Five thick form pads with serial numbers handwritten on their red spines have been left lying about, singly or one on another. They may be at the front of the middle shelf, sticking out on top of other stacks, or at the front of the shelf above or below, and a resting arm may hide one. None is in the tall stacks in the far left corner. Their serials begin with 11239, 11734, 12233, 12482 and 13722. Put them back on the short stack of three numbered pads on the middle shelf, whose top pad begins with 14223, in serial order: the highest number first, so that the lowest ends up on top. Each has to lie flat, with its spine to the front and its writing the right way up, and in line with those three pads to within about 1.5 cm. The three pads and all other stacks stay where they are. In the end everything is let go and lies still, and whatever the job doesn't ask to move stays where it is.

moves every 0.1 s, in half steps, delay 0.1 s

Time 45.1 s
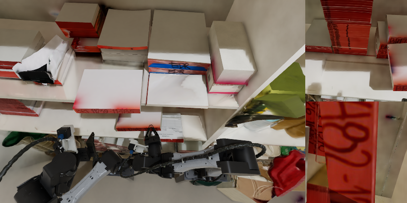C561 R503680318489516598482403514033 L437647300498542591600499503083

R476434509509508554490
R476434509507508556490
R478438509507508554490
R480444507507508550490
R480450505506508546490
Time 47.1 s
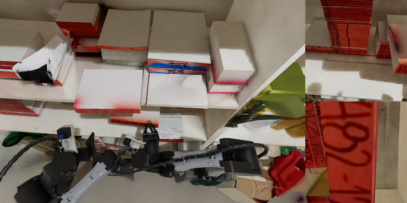C561 R500670320491509599507401510033 L437647300498542591600499503083

R495518516497496484490
R488512531497494484490
R480506539499490484490
R471494554501482490490
R459488562504474494490
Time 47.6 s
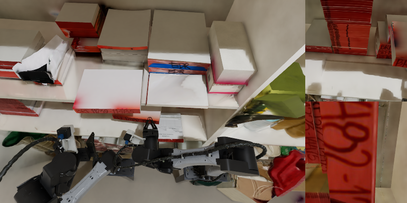C561 R502669327498507600498400507033 L437647300498542591600499503083

R452486575506466502490
R448484579508460508490
R444482571511454511490
R440480569511450517490
R434476570509448522490
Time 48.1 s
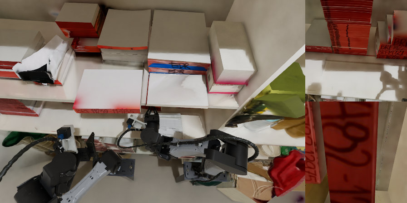C561 R505670344502505600494400505033 L437647300498542591600499503083

R430474546509448524490
R428474540507448524490
R426468538508448530490
R428472536508452530490
R431474530510456530490
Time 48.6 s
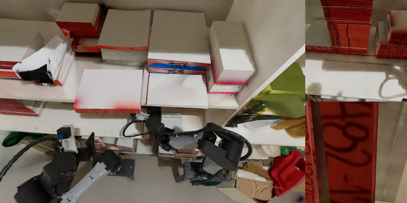C561 R506675355497509600492401509033 L437647300498542591600499503083

R437472519510462530490
R441468511511464527490
R444472507509468524490
R446474505509468520490
R450478505509470518490
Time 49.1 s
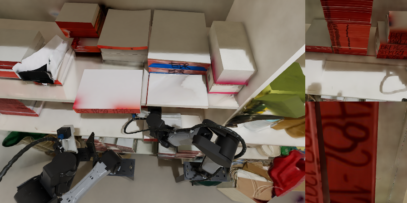C561 R507677357498509600495401509033 L437647300498542591600499503083

R454482506507472516490
R458484506507474514490
R460488506507476512490
R460486506507474512490
R460486504505474512490
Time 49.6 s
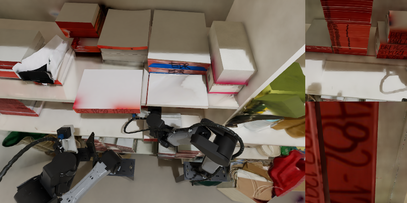C561 R507678358499509600496400509033 L437647300498542591600499503083

R458484504505474510490
R456484502505472510490
R454484502505472510490
R454484502505470510490
R452484503505470510490
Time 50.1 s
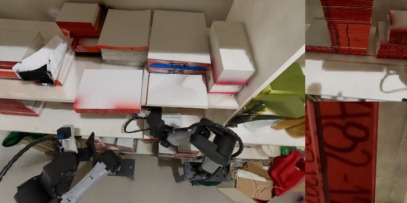C561 R508678358500509600496400509033 L437647300498542591600499503083

R452484501505470510490
R452484499505472510490
R454484496505472510490
R458484496505476510490
R466484496505480510490
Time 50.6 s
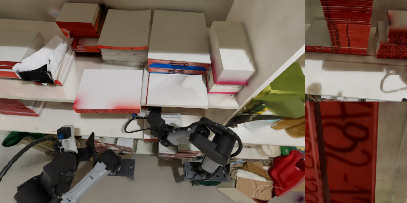C561 R506678359495508600496400508033 L437647300498542591600499503083

R474484497505484510490
R482484499505490510490
R490484499504494508490
R496484500504498508490
R500484500504500508490
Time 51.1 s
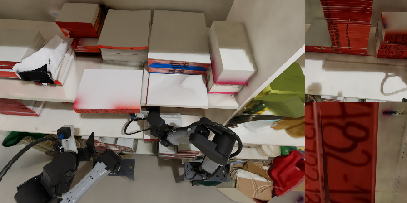C561 R502678359487509599496400509033 L437647300498542591600499503083

R502484500504502508490
R502484500504502508490
R502484502504502508490
R504504500502502504490
R504522500500502500490
R506544498493502490490
R510560495489502481490
R512560493487502477490
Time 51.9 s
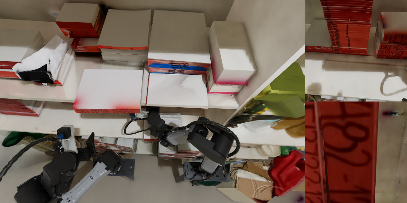C561 R502679359487508599497400508033 L437647300498542591600499503083

R516572491484500471490
R517582489480500465490
R517586489480500463490
R517586489480500463490
R517586489480500465490
R517586489480500465490
R517586489480500463490
R517584489480500463490
R517584489480500463490
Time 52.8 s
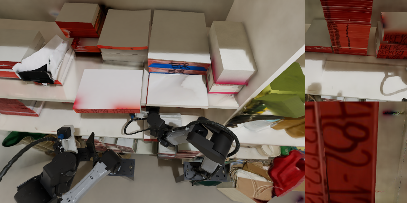C561 R502679359487508599498400508033 L437647300498542591600499503083

R515578489482500467519
R514570491487500473518
R510554493493500484540
R504528498500500498527
R506536496496500494516
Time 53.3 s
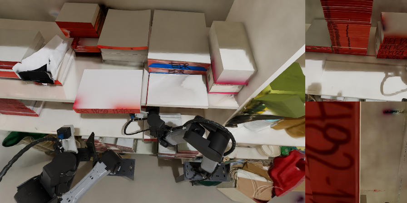C561 R502679359488505599502400506068 L437647300498542591600499503083

R506552494489500483500
R506556494487498479500
R506556494485498477500
R506556494485498477500
R506556494485498477500
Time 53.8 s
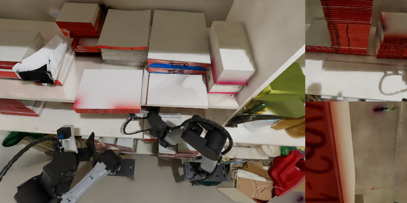C561 R502678360488501599507400502077 L437647300498542591600499503083

R506556494485498477500
R504554494485498477500
R502548496487498479500
R500542496489498483500
R500532498491498484500
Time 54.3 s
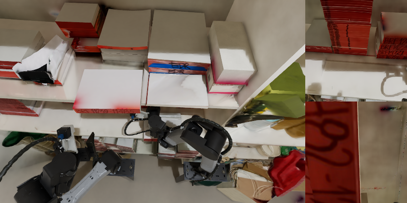C561 R503682359488505599501400506077 L437647300498542591600499503083

R500522498493498488500
R498510498496498494500
hold
hold
R500494500
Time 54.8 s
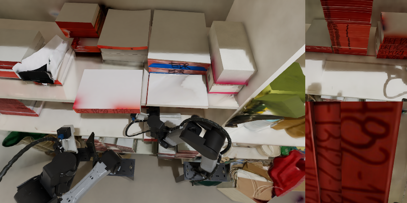C561 R503685359488510599496401509077 L437647300498542591600499503083

R500494500
R500494500
R500494500
R500494500
R500494500
R500494500
R500494500
R500494500
R500494500
R500494500
R500494500
R500496500
hold
R489492487496506508500
R477488475493514516500
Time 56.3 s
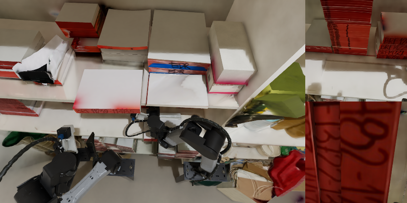C561 R503685359488510599497400509077 L437647300498542591600499503083

R462486468489520523500
R456488472485526527500
R465502480481532525500
R473516485479534519500
R483522491481532515500
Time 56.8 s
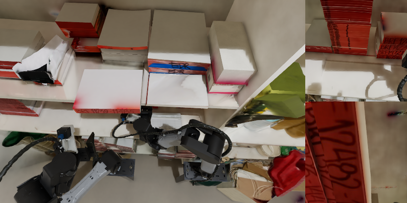C561 R491681353495515599517403516077 L437647300498542591600499503083

R490530493482528509500
R502538494486530545500
R510540495493532585500
R514534497498536618500
R510524499502538640500
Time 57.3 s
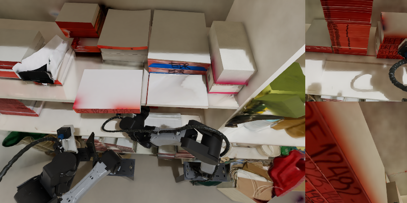C561 R489681352502521598549415517077 L437647300498542591600499503083

R506520500504538650500
R504520502504540654500
R503518516502530620500
R502516528501522584500
R506512542503516550500
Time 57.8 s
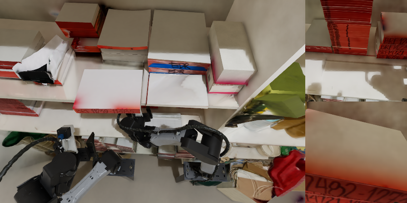C561 R489682352503522598599488500077 L437647300498542591600499503083

R513508549502514530500
R511506553503512514500
R507504552502508502500
R505504554502506498500
R507506556500506496500
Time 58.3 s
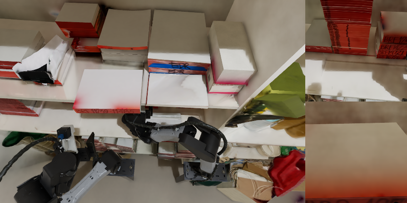C561 R491682359505521598600502495077 L437647300498542591600499503083

R509506554500504496500
R509508548500504494500
R508512538500504492500
R503514524498504492500
R501516514497502490500
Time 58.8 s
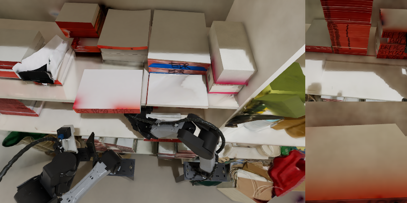C561 R492681364504520598600503495077 L437647300498542591600499503083

R498518508495502490500
R494522502495500488500
R492522498495498488500
R494522500495500488500
R498522502495500488500
R498522502495500488500
R498522502495500488500
R498522502495500488500
R498522502495500488500
R496522504495500488500
R498514502496500492500
R498504502
